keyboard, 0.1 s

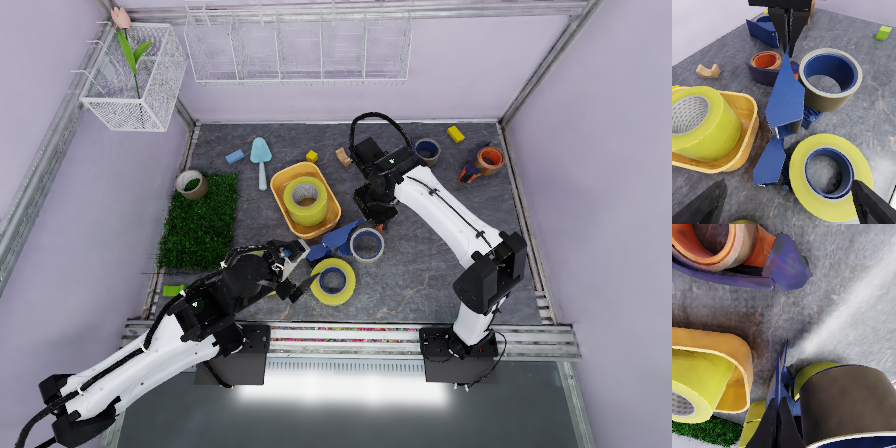R 62 697 303, -18 98 1, 52 10 -85, 3. L -97 668 178, 63 55 55, 62 7 -78, 91. Camera 851, -3 93 38, 100 3 0

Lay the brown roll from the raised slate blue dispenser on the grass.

R> a5 r3 w4 i1 e1 x3 L> d7 f1 s3 i1 e1
